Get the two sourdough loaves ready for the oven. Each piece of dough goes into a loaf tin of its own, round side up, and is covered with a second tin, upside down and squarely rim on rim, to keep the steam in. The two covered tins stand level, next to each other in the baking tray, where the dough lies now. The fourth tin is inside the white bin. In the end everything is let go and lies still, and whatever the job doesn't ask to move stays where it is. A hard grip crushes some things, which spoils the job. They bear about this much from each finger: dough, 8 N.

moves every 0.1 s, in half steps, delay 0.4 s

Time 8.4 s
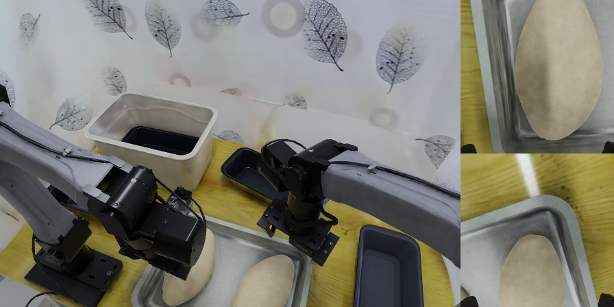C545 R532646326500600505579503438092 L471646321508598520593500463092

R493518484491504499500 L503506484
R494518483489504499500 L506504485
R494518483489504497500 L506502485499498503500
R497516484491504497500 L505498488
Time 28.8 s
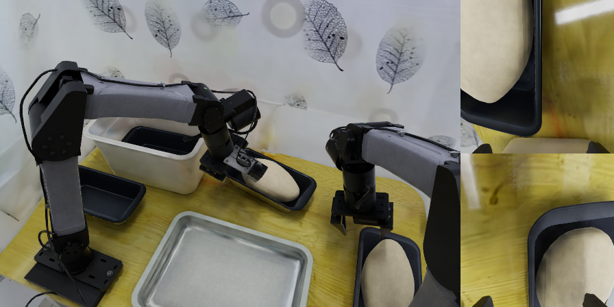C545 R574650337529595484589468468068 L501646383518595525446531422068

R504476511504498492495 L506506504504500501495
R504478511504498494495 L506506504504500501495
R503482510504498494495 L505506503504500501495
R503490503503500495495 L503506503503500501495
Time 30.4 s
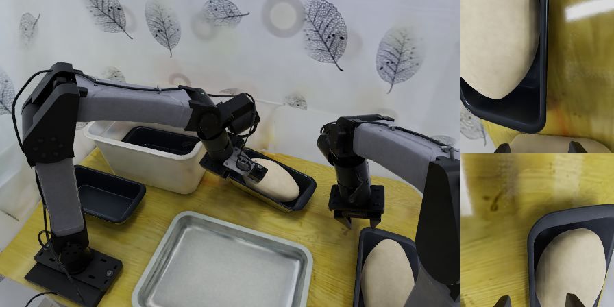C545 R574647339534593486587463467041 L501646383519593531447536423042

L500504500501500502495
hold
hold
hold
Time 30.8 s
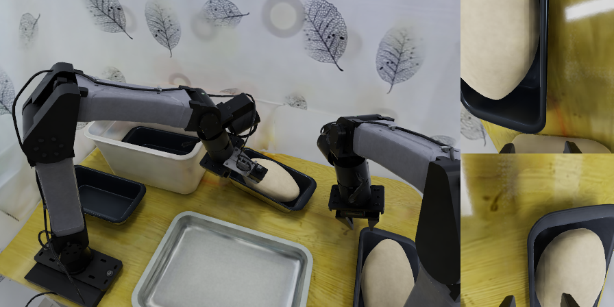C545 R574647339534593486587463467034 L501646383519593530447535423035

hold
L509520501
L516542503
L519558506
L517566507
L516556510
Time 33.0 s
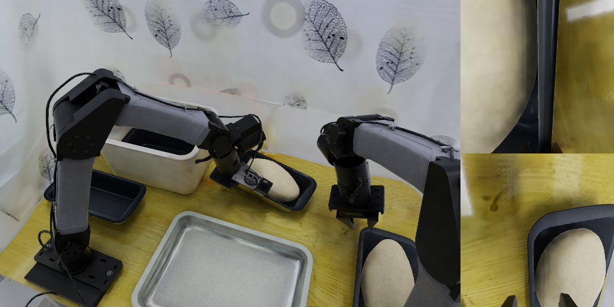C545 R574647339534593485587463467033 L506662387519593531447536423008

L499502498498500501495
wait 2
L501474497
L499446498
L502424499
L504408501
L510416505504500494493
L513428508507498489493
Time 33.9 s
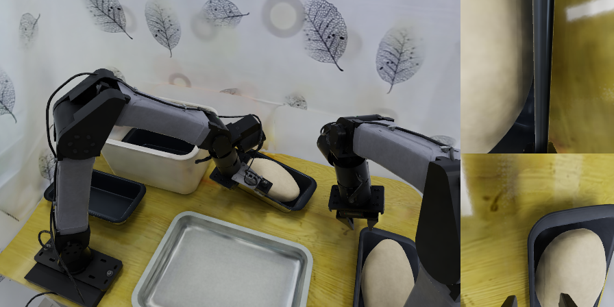C545 R574647339534593486587463467033 L505662387518594529446534423008

L513438508508498487493
L516442510508498487493
L516442510510498486493
L516442510510498486493
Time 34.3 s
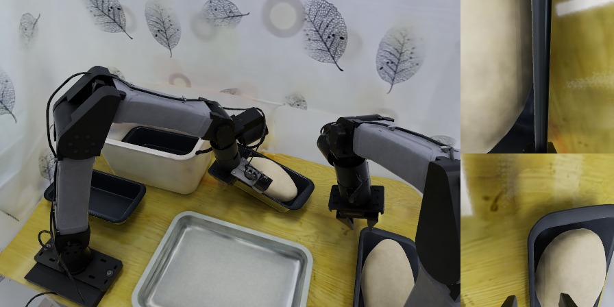C545 R574647339534593486587463467033 L504658386513596526444529422008

L516444510510498486493
L518446511510498486493
L518458509508498487493
L513478506506498492493
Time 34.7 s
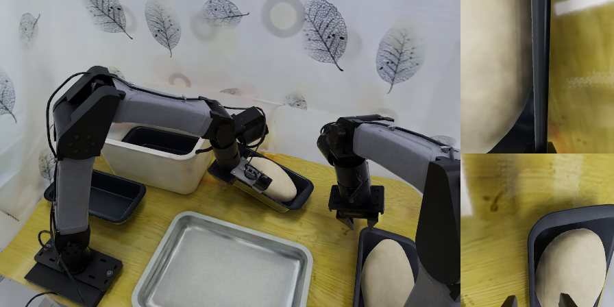C545 R574647339534593486587463467033 L504657386513596526444529422008

L505498503
L503508503
L503508503
L503508503
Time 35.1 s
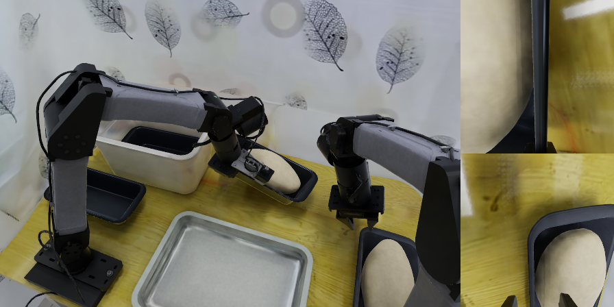C545 R574647339534593486587463467033 L506650387519594529446535423008

L503508503
L503508503
L503508501
L503508501
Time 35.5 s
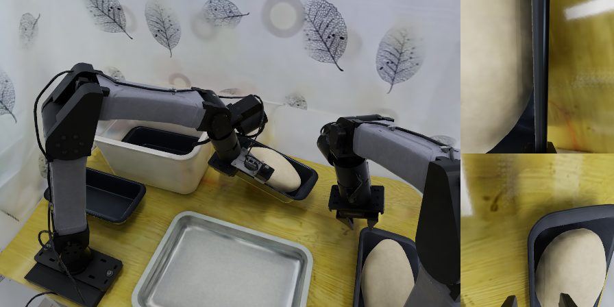C545 R574647339534593486587463467033 L505650387518594530446535423008

L500508500
L500508500
L497508499
L497510499
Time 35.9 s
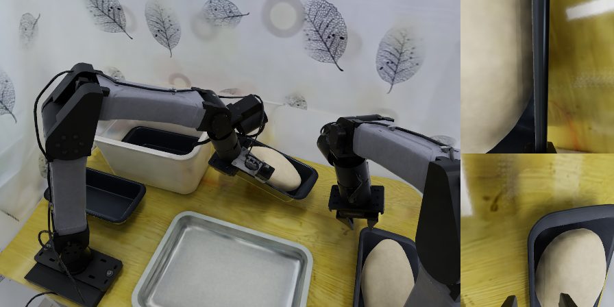C545 R574647339534593486587463467033 L506649387519593530447536423008

L497510499
R499524496 L498506480497490503493
R496548493 L496506461496480501493
R500560494 L494502435494466502493
R503558501 L489500413492456502493
R507550508507502502500 L479494404493448504493
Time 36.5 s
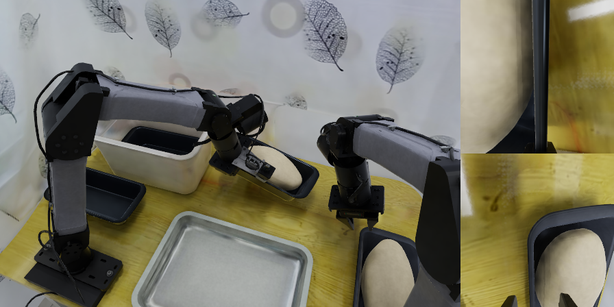C545 R574648339534593485587463467033 L506649388520593531448537423008

R511544509507502502500 L469490405493442504493
R516538505507500502491 L462484409495438504493
R523534501505500503491 L460476414497434503493
R520520502504498501493 L457472419499434503493
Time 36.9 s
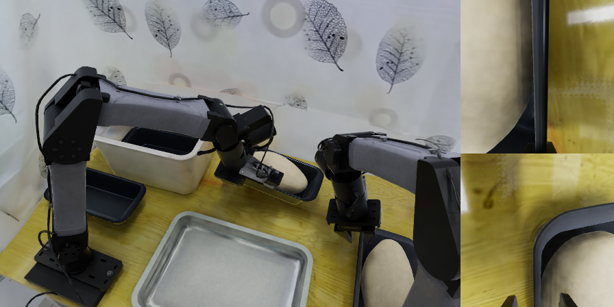C545 R574658336534592483587462468033 L509650376517593532462536415008

R511508509504496501500 L458466421501434502493
R504498511504496501500 L456466428501434502493
R503496510 L449468433502434506493
R504496505 L442474437502434508493
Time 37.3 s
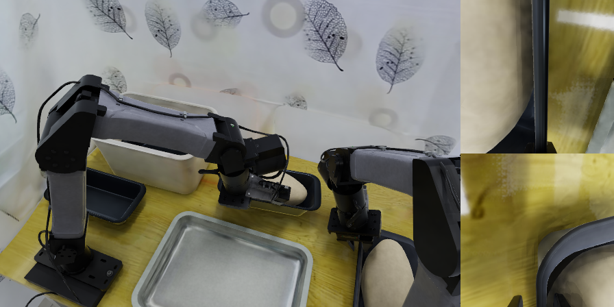C545 R577664334533593483586463466024 L507650360508595531486532406008

R504496505 L436478439502434512493
R504496505502498499491 L428482439502436514493
R503496503502498499491 L423482439503436516493
R501496504502498499487 L420484436501436516493
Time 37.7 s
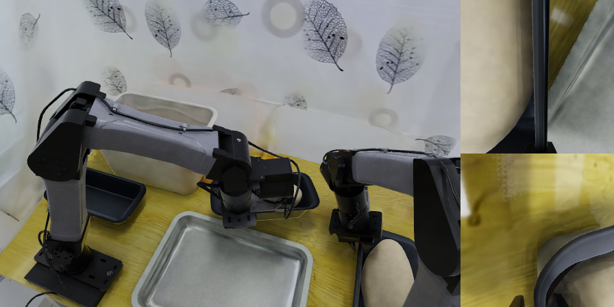C545 R577664335533593484586463466023 L505647347504595530515529405008

R501496502503500501489 L416484435502436518493
R501496502503500501492 L416484437502438518493
R499496503503500501493 L413482438504438520493
R499496503503500501495 L413484440502438520493
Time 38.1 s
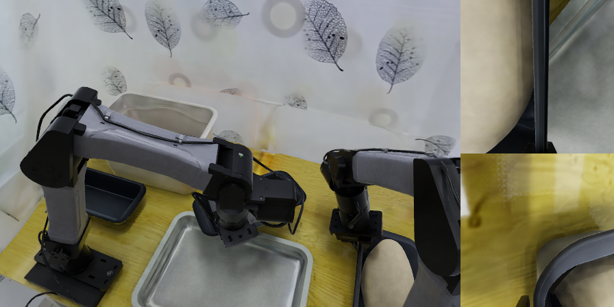C545 R577664335534593485587463467009 L501646336498596527543526413008

R499498503503500501495 L414484442503438522493
R499486503 L418488447502438527493
R497474505 L419492453503438528493
R497460509 L421500458500440534493
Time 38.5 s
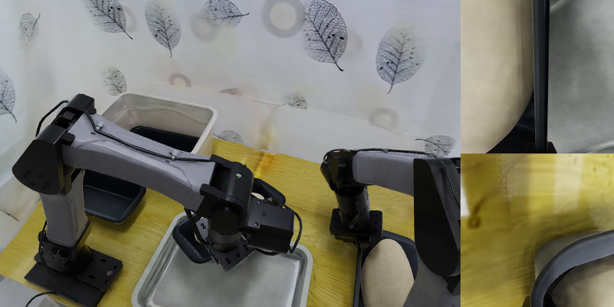C545 R577664335534593485587463467007 L496645324493597522566521428008

R494446515 L418506461500442538493
R495436516 L426528474504454545493
R496436508 L434540484509466548493
R496448493492500501493 L439538495511480547493
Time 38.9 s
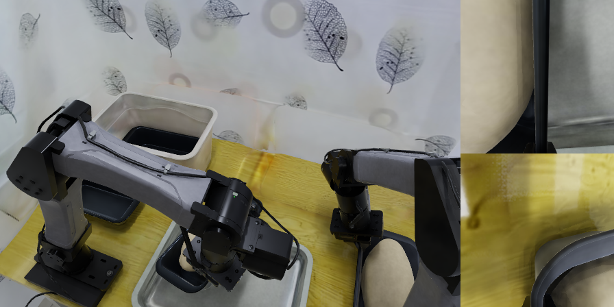C545 R577663336534593486587463467007 L493646313489599513584516449008

R497454484487500500493 L444532501511488541493
R496458482487500500493 L451520505509494533493
R497460484489500499493 L454518507507498529493
R495464485489500499493 L453524505508500531493
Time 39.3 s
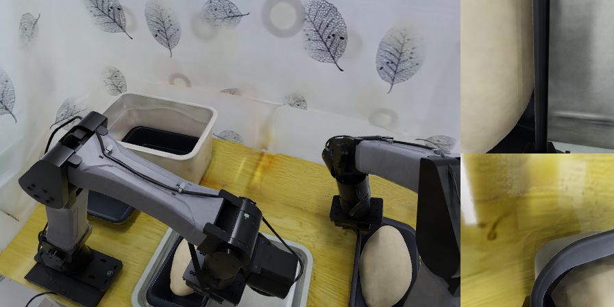C545 R577658342533594490587466465007 L490653308478597508591524466008

R496470482489500499493 L453520505508500531493
R496474482489500499493 L453522505505502530493
R496478482492500501493 L456520506505502528493
R497480484492500501493 L456520506504502526493
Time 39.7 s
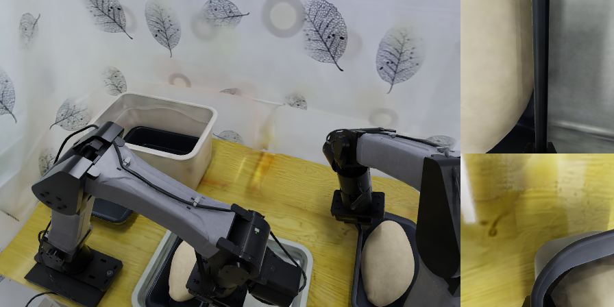C545 R577655342533594489587465465007 L490656308475596509591526469008

R495480485492500501493 L456526506504502526493
R495480485492500501493 L458532505504502526493
R497482484492500501493 L458532505504502526493
R497488484494500500493 L456530506504502526493
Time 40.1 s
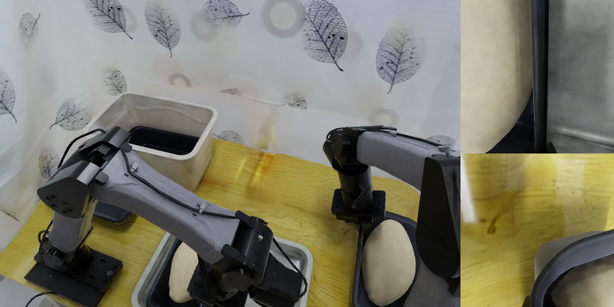C545 R577654342533594489587465465007 L490658307474596509591528470008

R498492486 L456528506504502526493
R499494492 L454528507504502526493
R499496496 L454528507504502526493
L454526507504502526493
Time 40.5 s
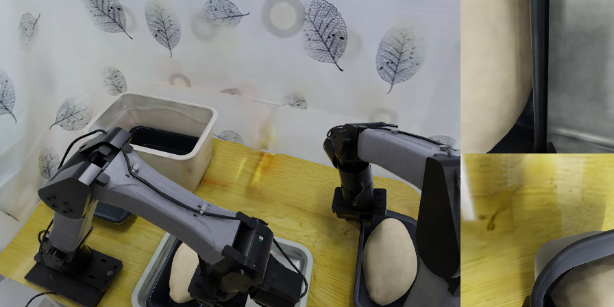C545 R577652341533593487587464466007 L491659307474596509591528470008

L456522506504502524493
L464510505502502520493
L470504504501502516493
L470504504501502516493
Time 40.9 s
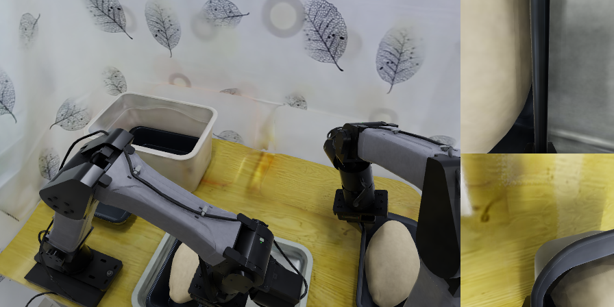C545 R577651340533593485587464467007 L489661307471595510590530470008

L470502504503502516493
L470502505503502516493
L470502505503502516493
L470502505503502516493
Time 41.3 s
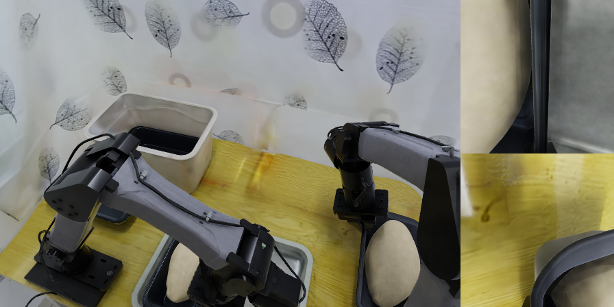C545 R577651340533593485587464466007 L489662308470595510590532470008

L470502505503502516493
L470502505503502516493
L470502505503502516493
L470502505503502516493
L484502503502502508493
L500500500500500500493
L500500500500500500517
L498502501500500500517
L498500501500500500514
L497492499
L500486500
L498486501
L503470497
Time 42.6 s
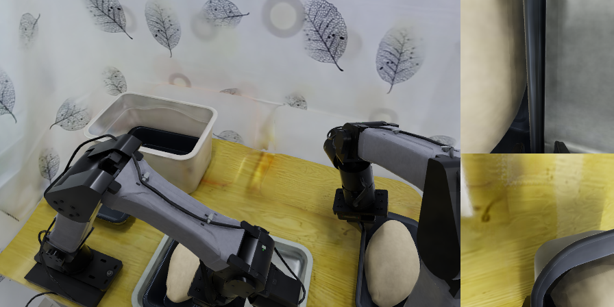C545 R577651340533593485587464466007 L489663308469595510590532470023

L507454496
L508430499498506501500
L503414503497510503500
L477412520494524506500
L457412535489536506500
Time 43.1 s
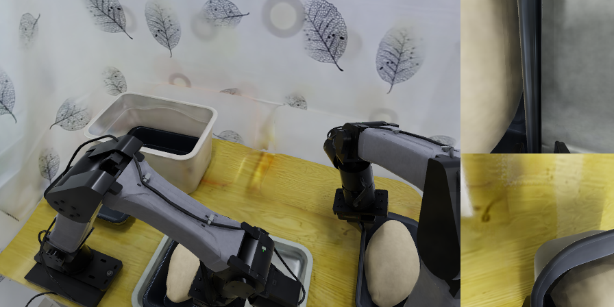C545 R577651340533593485587464466007 L490662307471595510590531470023

R481498513 L433418553487546506505
R461494523500498500494 L422420565484550503505
R465494522 L440438555489538504500
R454498515494500502493 L442456555490538503500
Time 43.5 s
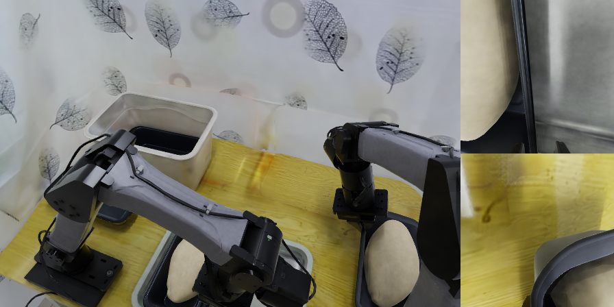C545 R577651340533593486587464466007 L491655307471595509587530462023

R448504502488502502493 L436472556490540503500
R447506498485502501493 L434478557490536501500
R439504493488502502493 L441476559488538495507
R438504484487504500494 L446480560489540491507
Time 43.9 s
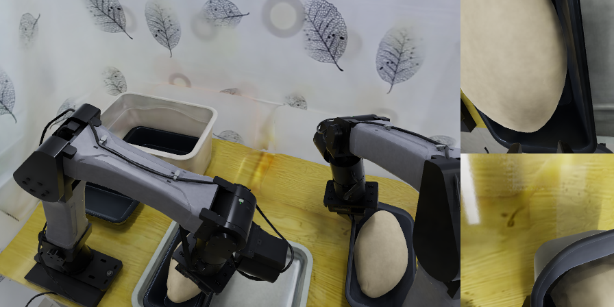C545 R571649345533594493588467466007 L483647313472596507579527446027

R441504479485504501493 L448488559489540491500
R435504475485506501493 L446492562490542489500
R433504467485506499494 L449494563490544489500
R438506463485506499493 L450496560492542488500
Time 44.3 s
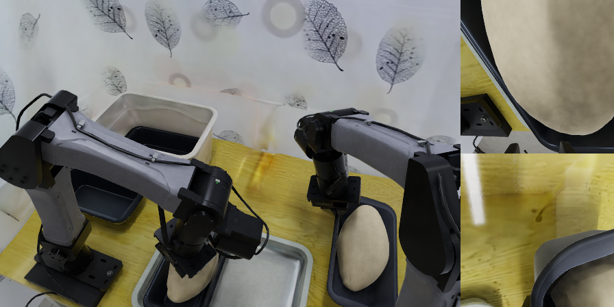C545 R561647347531595495589469467007 L471646322468595506567527431033

R434506458485506499494 L450494560492544488500
R433506455485508499493 L446496562490546489500
R442508458486508496494 L453494555492542490500
R439508455486508496494 L451494556492546490500
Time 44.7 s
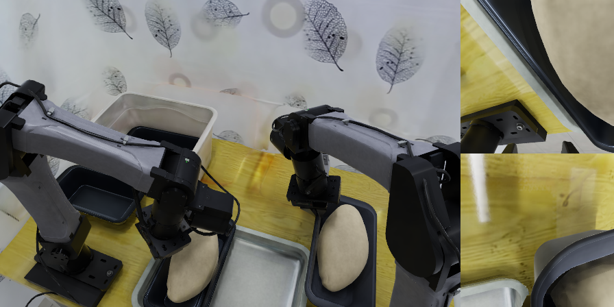C545 R548645345530595496590470469007 L460647330469595504555521419033

R438508451486508496493 L447496557492550490500
R445508455486506496493 L450496552493544492500
R441514456486506496494 L446496553495546491500
R440518458485508494494 L440498553493550492500
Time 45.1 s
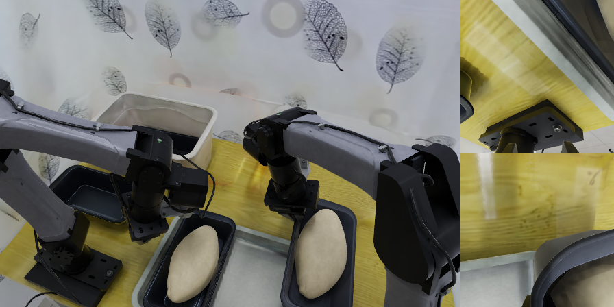C545 R537644341528596497591472469007 L451647338471596502541514410033

R448520462485508492493 L441500551496546493500
R456532468482508491494 L438502550496550493500
R470542472481508487494 L434504549496554495500
R479546475481508487494 L438506548497550497500
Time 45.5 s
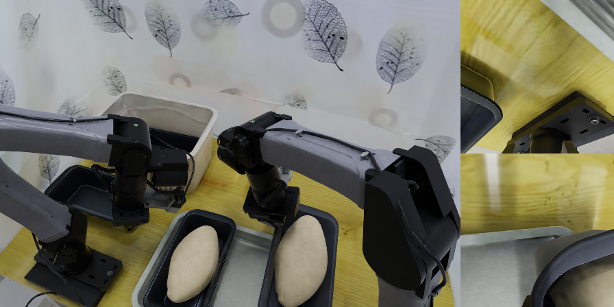C545 R526644337527596499591474469007 L441648345474597499526506404033

R484552478480508485493 L438506548499554496500
R488556483479506488494 L438506548499556496500
R492552488482506489494 L440506543501552496500
R496550487482504491494 L445504539503552495500
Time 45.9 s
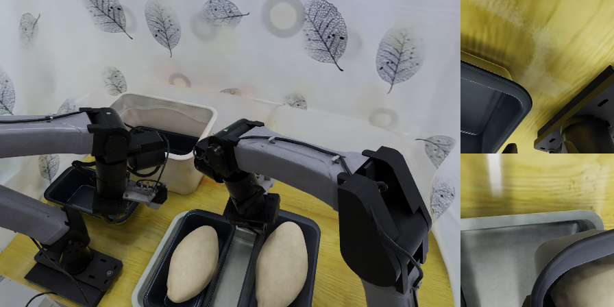C545 R518647335528596498591473469007 L432649350475597497513501401033

R494544489485504492494 L452504534503550497500
R492542490488504495494 L457502531504544499500
R492542490488504495494 L465500528504538499500
R494538489488502495494 L471498526506532500500
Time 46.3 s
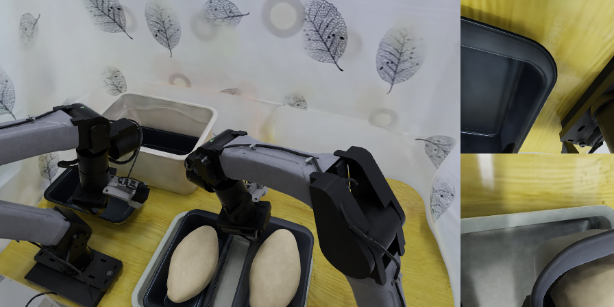C545 R516654334533594493589467469007 L421651355477597497494495400033

R498538488488502495493 L476498523508528499500
R499538485488502495494 L477498520508524499500
R501540485487502494494 L476498518508520499500
R503542482485502494494 L476498518509518501500
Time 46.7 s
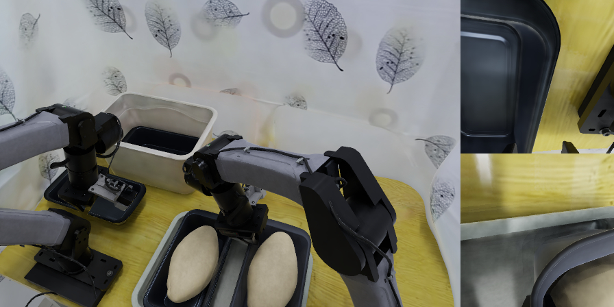C545 R515656335533594493589467468007 L415652358478598497480493402033

R506546481485502492494 L478498518509518501500
R508544480485504492494 L482496516509516501500
R510540478485504492494 L486494515509510501500
R510538478484502490494 L490494514509508501500
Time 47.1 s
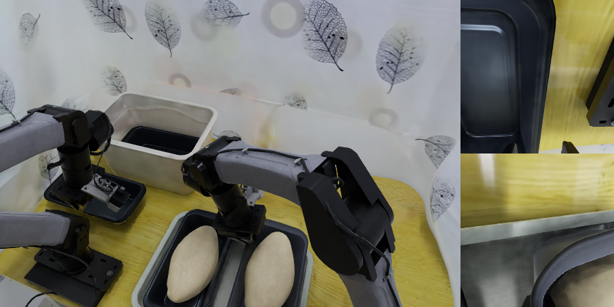C545 R514658336532595494589468468007 L412653359479598498472492404033

R510538478485502492494 L494494513509506501500
R510538480485502492494 L494494513509504501500
R510538480484502490494 L494494513509502501500
R509534482487502492494 L493494511509502501500
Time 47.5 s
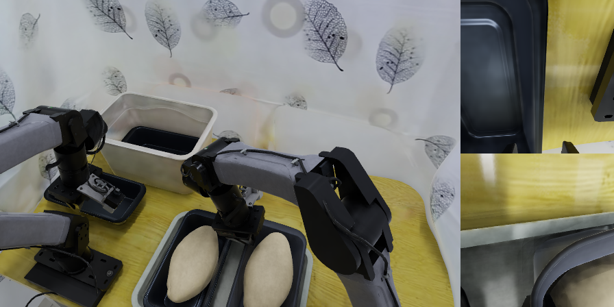C545 R513658336531595494589468468007 L411653359480598498467492406033

R508522487492502494493 L496496508507500502500
R504508494 L497498505
hold
hold
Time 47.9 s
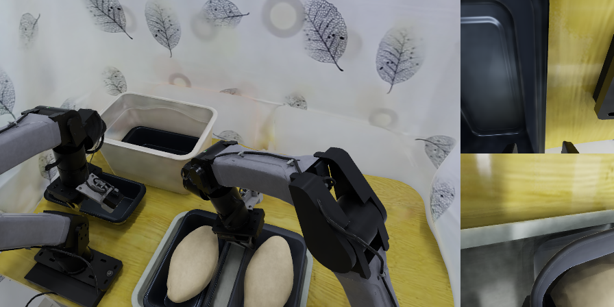C545 R514662334534593488588464470007 L410653360480598501466494406033

hold
hold
L496522501
L491544505
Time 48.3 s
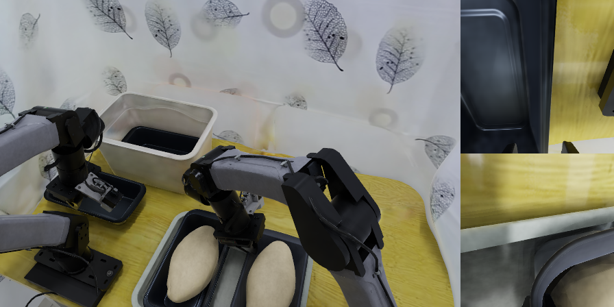C545 R515663333535593487588462470007 L410652361479598503466496406033

L487556506
L489554510
L492548513
L492548509
L496532508
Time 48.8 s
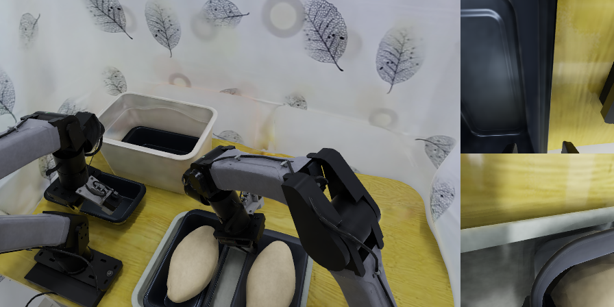C545 R515663333535593487588462470007 L409657360479598502467495406033

L499516509
L501504510
L500502506
hold
